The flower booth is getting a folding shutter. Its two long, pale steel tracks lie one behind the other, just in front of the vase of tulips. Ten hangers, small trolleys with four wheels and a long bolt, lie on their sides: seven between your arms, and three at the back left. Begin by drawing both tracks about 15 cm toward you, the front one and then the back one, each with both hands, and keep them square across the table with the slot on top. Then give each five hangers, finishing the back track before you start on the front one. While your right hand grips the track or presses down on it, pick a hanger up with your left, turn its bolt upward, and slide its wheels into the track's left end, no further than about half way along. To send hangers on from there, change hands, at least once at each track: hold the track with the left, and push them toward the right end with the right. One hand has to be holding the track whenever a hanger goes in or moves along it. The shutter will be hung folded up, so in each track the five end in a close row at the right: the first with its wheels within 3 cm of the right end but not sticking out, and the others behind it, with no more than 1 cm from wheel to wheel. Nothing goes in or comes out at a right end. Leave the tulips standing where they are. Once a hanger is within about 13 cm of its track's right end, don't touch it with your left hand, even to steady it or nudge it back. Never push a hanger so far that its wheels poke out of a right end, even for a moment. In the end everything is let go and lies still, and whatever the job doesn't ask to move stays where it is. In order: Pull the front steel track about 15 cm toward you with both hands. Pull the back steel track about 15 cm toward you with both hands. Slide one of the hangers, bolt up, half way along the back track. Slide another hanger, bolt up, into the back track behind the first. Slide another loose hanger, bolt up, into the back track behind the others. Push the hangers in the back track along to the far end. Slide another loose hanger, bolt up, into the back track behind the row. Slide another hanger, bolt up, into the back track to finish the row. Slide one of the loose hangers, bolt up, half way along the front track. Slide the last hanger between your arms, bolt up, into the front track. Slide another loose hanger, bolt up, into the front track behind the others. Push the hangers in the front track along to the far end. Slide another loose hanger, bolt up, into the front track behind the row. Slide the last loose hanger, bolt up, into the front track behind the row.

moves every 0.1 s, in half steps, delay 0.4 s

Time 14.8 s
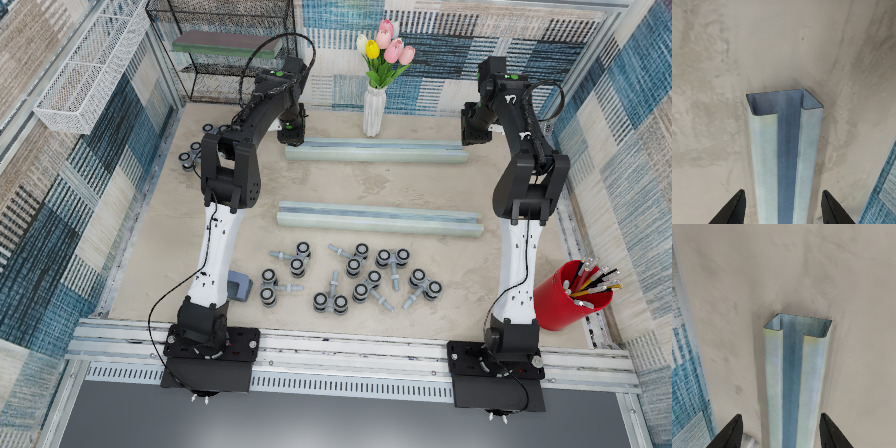C560 R589693431496592538498538407045 L474699435506595530499470596044

R502496504 L502494502
R502492504
R502492502
R502492502
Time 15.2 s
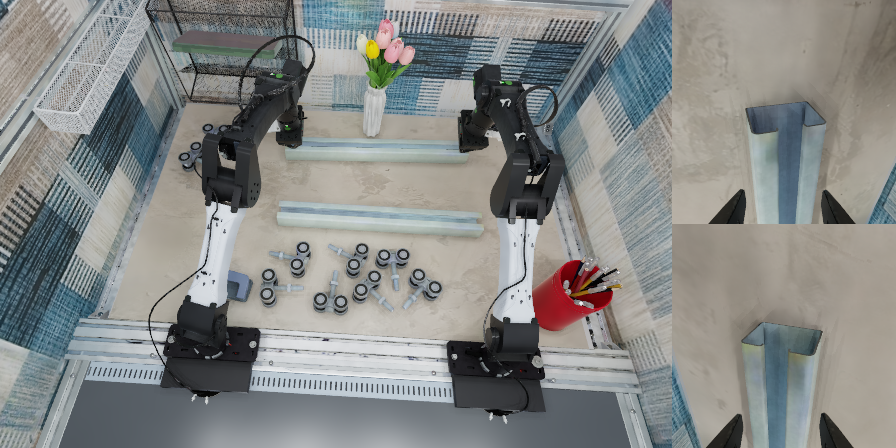C560 R590699430496594534499534406045 L472701436504596529500471596044

R500492502
R500492502
R498492500
R500492502
R500494500
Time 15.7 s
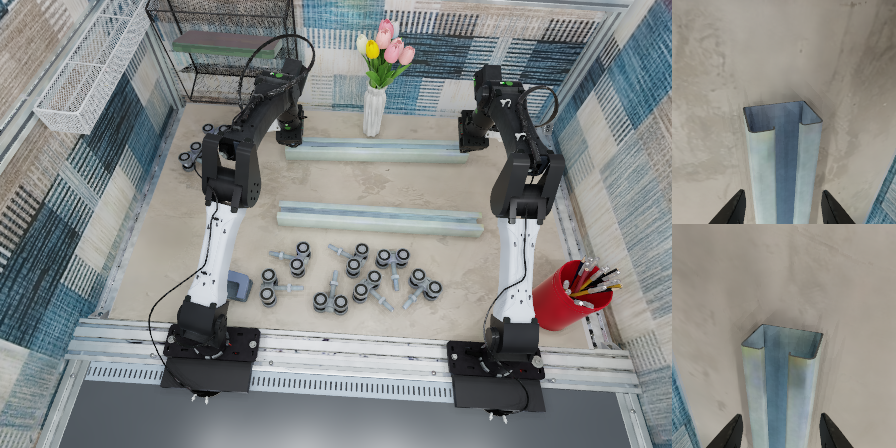C560 R590700430495594534499534406045 L472701436504595530500470595044

R500492502
R500494500
R500494500
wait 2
R504500500 L500514498498500500495
R508500501502500498500 L496528496494500500495
R510514501500500498495 L493546492490500503491
R510528499498500498495 L491562491486500503494
R508544495492500499491 L491572489484500503500
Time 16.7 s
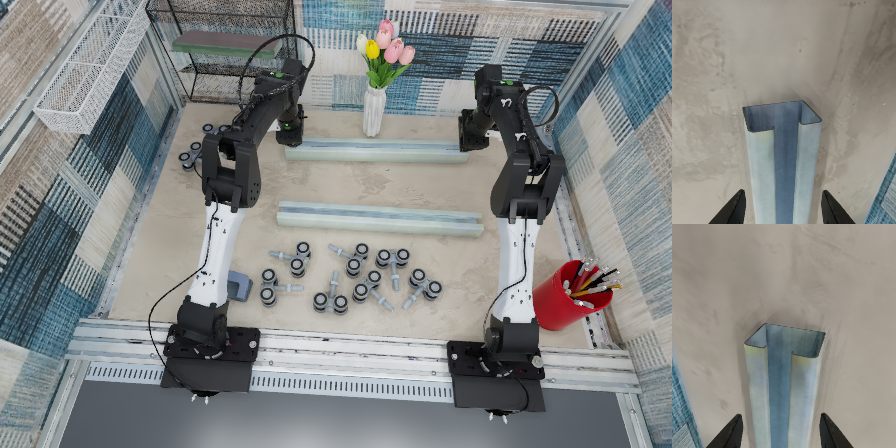C560 R590699431495594534499534406045 L472701436504595530500470595043

R503556492490500499494 L491570489484500503500
R503564492488500499500 L491552491488500503500
R503574490486500499500 L494538494492500503500
R501574488484500499500 L494522496
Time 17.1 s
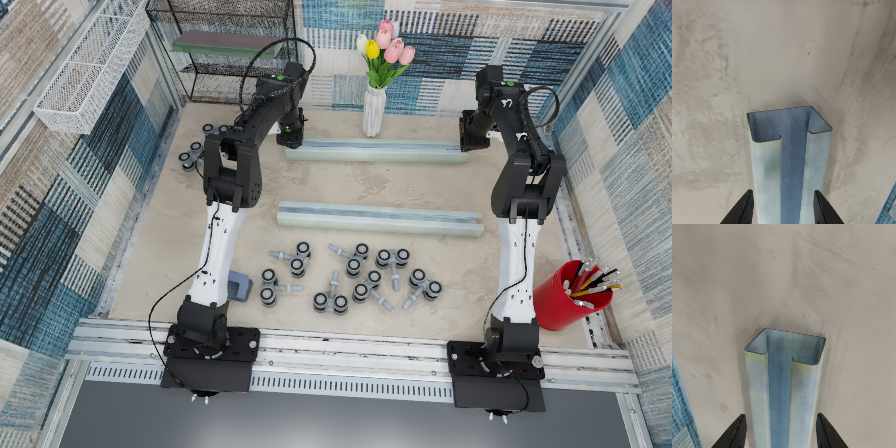C560 R591700431495594534499534406039 L472705435503596527500473596035

R501564488486500499500 L494514498
R503546490490500501500 L494512498
R502530494494500500500 L494512498
R502524494 L494512498
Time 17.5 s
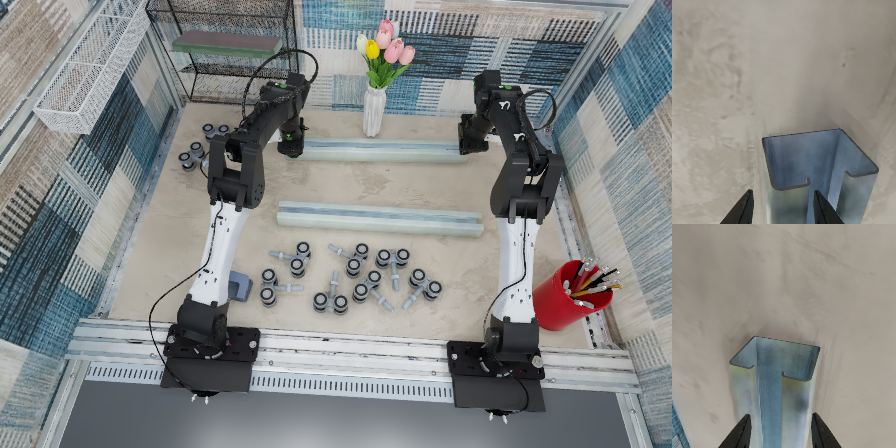C560 R591704430495595532499532405035 L472712434502598522500478598035

R502524494 L494512498
R502524494 L496512498
R502524494 L496512498
R502522494 L498510498
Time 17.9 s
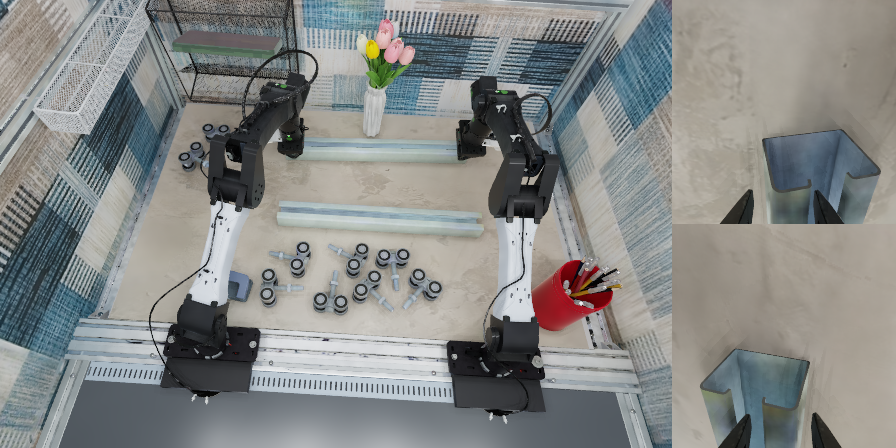C560 R591708430495596529499529404035 L472712434502598522500478598035

R500520494 L498504498
R500516496
R500512498
R500506500
hold
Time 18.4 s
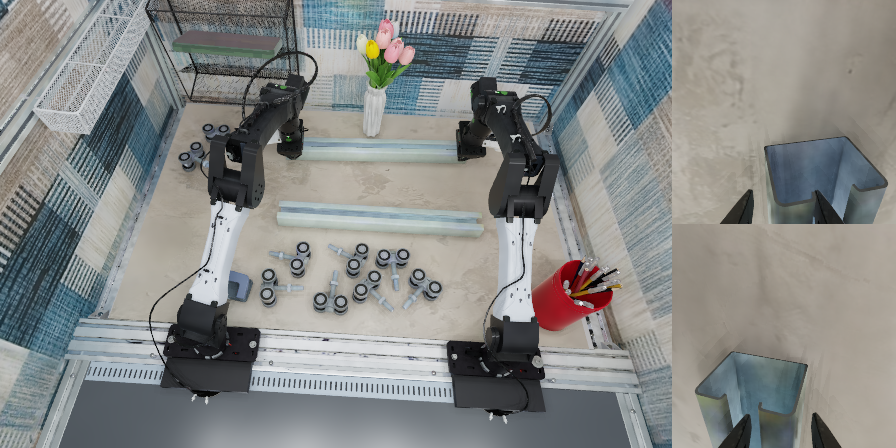C560 R591709430495596528499528404035 L471713434501598521500479598035

R500494502
R500492502
R500492502
R500492502
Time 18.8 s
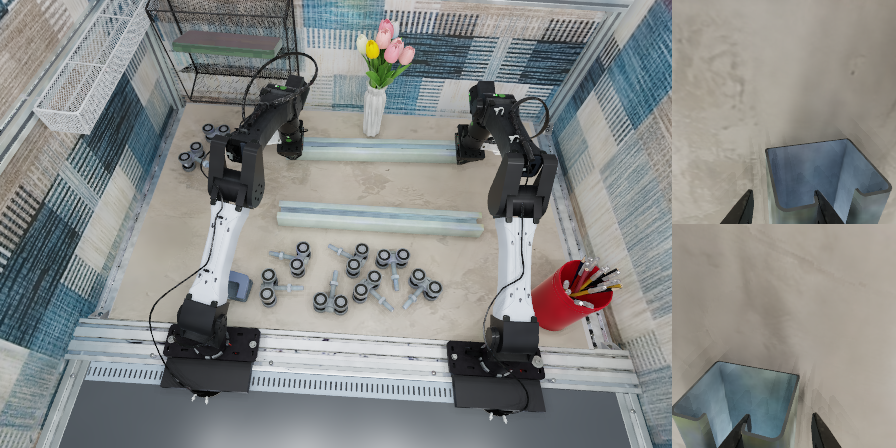C560 R591712429495596526499526404035 L471714434501598521500479598035

R500492502
R500494502 L500496502
R500494502
R500494502
R500494502
R500494500
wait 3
R500498498500500500495 L502496502500500500495
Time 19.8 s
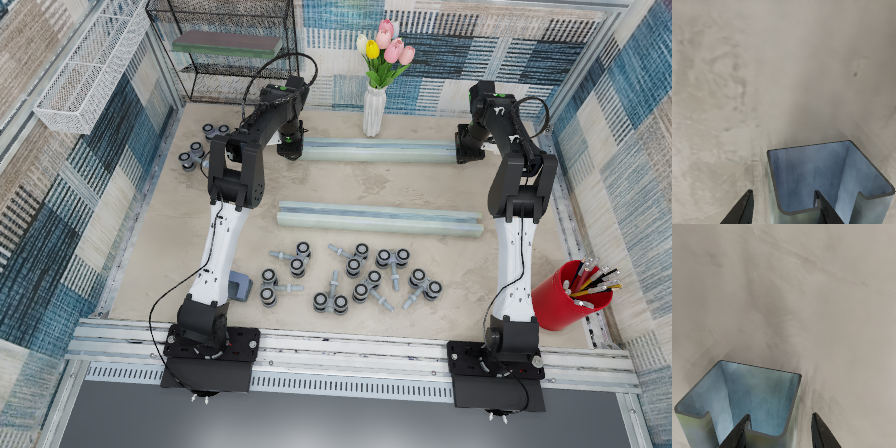C560 R591712429495596527499527404035 L471714434501598521500479598035

R500498498500500500495 L500496502500500500495
R500498498500500500495 L500500500500500500495
R500498498500500500495 L500508494498500500495
R500498498500500500495 L499510492496500500495
R500498498500500500495 L500510494496500500495
R500500496498500500495 L500506496498500500495
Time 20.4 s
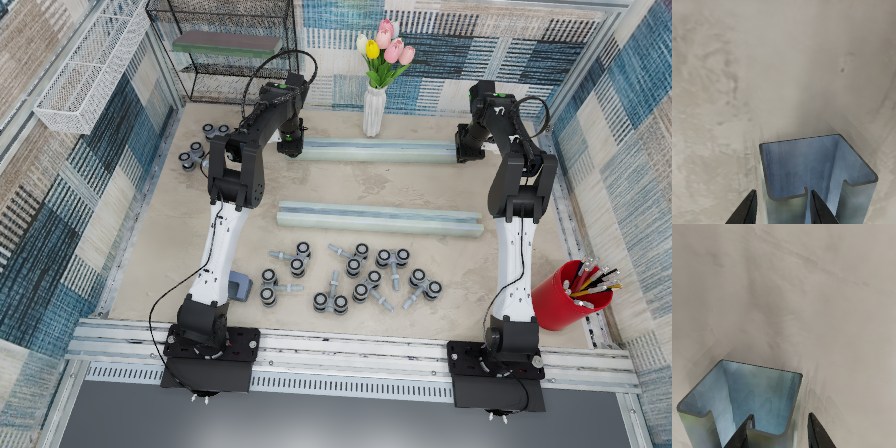C560 R591712429495596527499527404030 L471713435502597522500478598030

R500500496498500500495 L500504496498500500495
R500500494498500500495 L500506496498500500495
R500500496498500500495 L500506494498500500495
R500498496498500500509 L500506494498500500495
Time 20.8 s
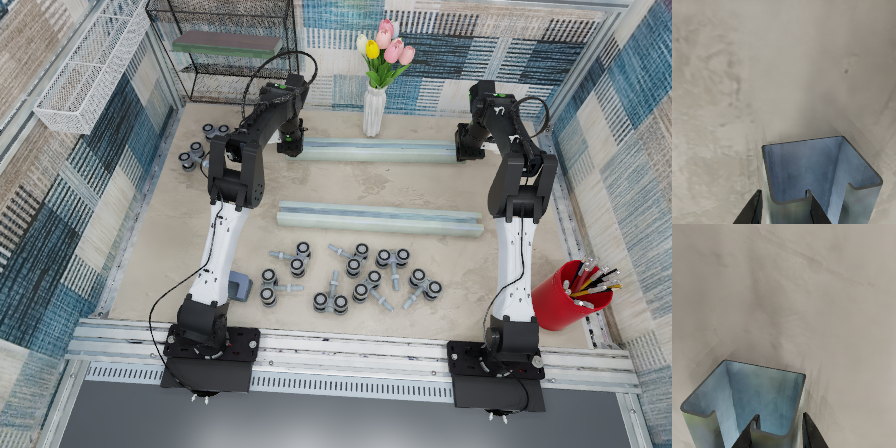C560 R591712430495596528499528404024 L471713435501598522500478598024

R499500488494500498500 L499506488494500500509
R498500480488502499500 L500506480488500499500
R499498462480502500500 L499506466482502499500
R498500450474502500500 L498504452476502500500
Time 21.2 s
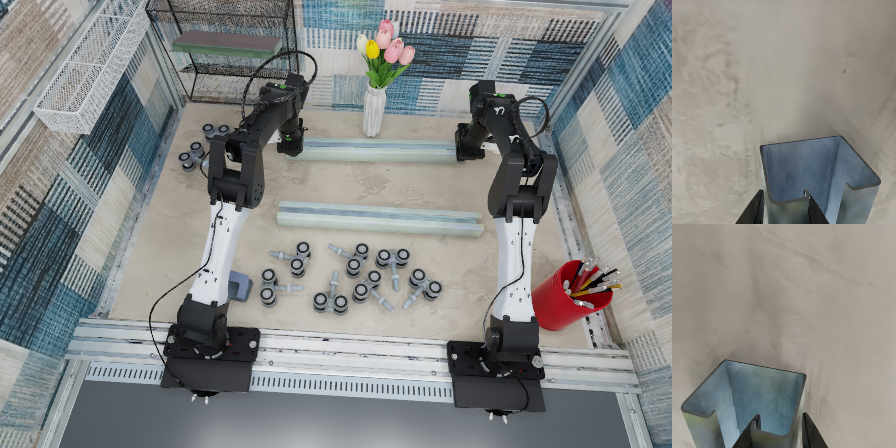C560 R591712430495596528499528404023 L471713435501598522500478598022

R495510438470502500500 L497502438470502498500
R496518428466504499500 L498502428466502499500
R496518422464504499500 L498502424466502499500
R495514416464504499500 L498502422468502499500
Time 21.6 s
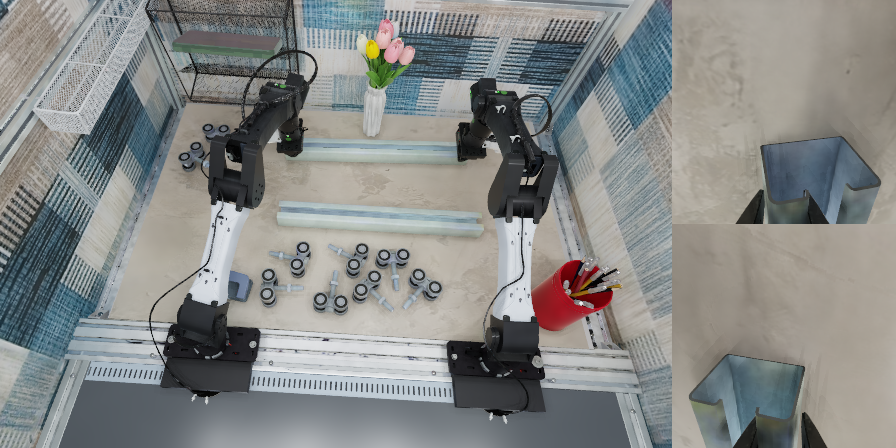C560 R591709428495597524499524403023 L471713434501598520501480598022

R496510420470504498500 L500502426472502498500
R494506428476504498500 L500496428476502498500
R495498438486504497500 L503480438486502497500
R496494452494504498500 L506464451496502496500
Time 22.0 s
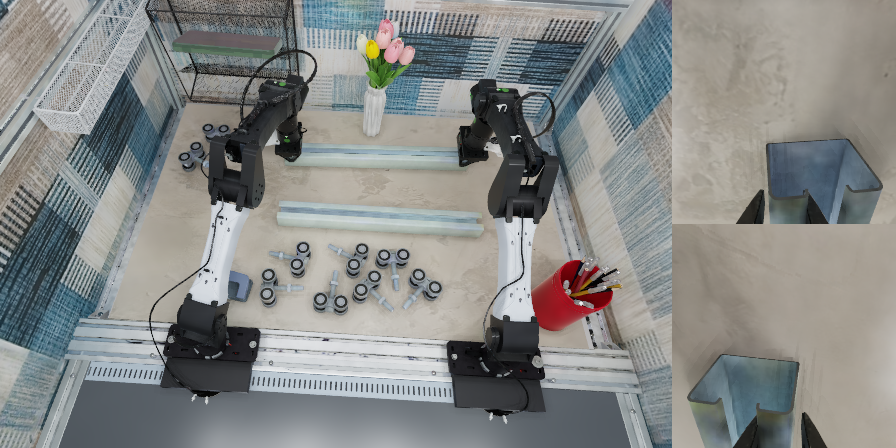C560 R591709422495599515499515401023 L470713428501599511501489599022

R499492456 L509462455
R499490464 L509464463504502494500
R497490462504504498500 L511466461506502494500
R497490460504506498500 L513466459506502494500
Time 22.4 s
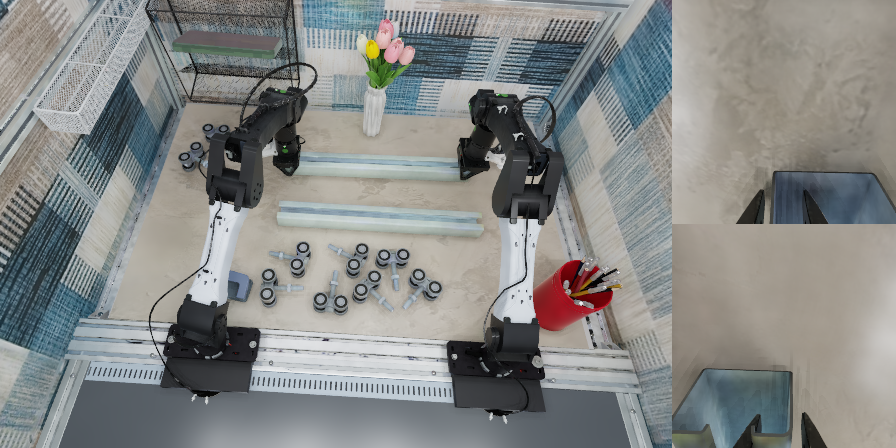C560 R591710412494600503498503400023 L469717419499600499502501600022

R497492458504506498500 L515468457506504494500
R497496456504506498500 L517470457508504493500
R497498456504504498500 L517474457506504494500
R497502456504504498500 L517478457506504494500
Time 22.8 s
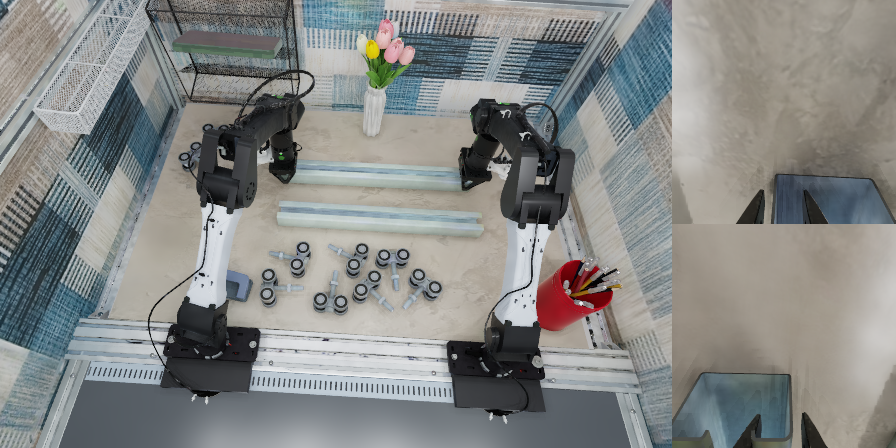C560 R590710403494600501497501400023 L467717412499600497502503600022

R497502468 L518478469506502494500
R498502478500504498500 L518478475504502494500
R497502490 L517478485
R498500494 L517478489
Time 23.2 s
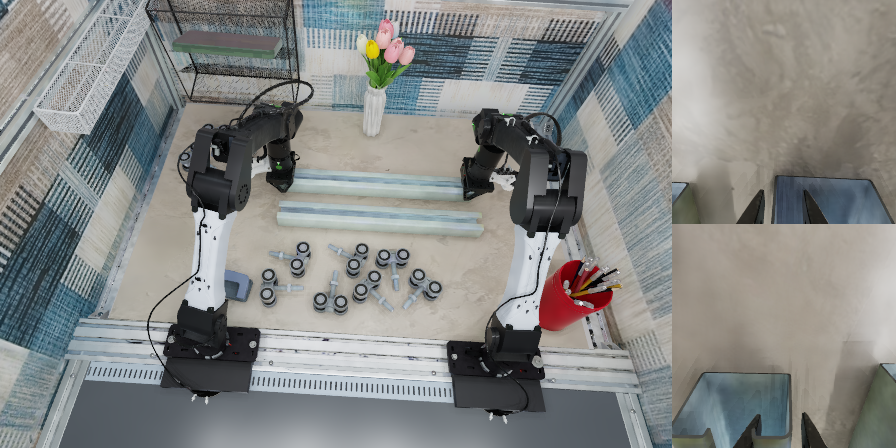C560 R590710395494600502496502400023 L466717405499600497503503600022

R498500494498504496514 L517478487502502496514
R498500494 L517476487
R498498496500502498495 L517474491502502496496
R498498498500502498495 L518472495502500494495
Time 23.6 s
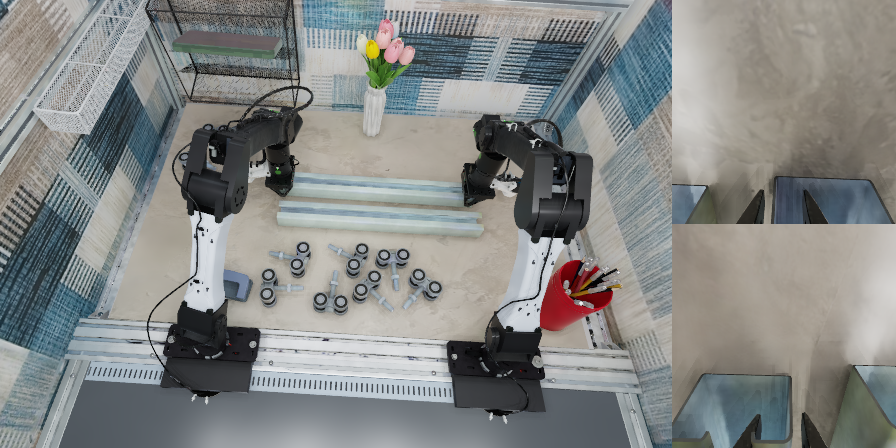C560 R590711391494600503496502400023 L466717402499600498504502600022

R498496500502502498495 L514476495502500496495
R498496500 L510480495
R498496500502500498495 L504488498
L502496496
